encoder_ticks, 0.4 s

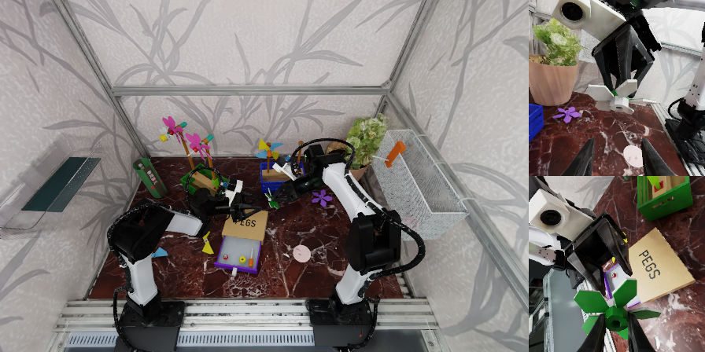R joints 12 98 88 -69 -54 -25, 306 -101 243, -6 81 -58, 64 -42 -65, 20. L joints -30 110 45 74 56 -20, 303 -37 209, 4 -100 8, -97 -2 22, 40. Camera -134 -61 878, 65 0 -76, -1 -100 0
2187,3165,3046,1261,1431,1768,20,1703,3303,2566,2889,2691,1818,40

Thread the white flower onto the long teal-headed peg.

2187,3165,3046,1261,1431,1768,0,1710,3339,2614,2947,2738,1688,41
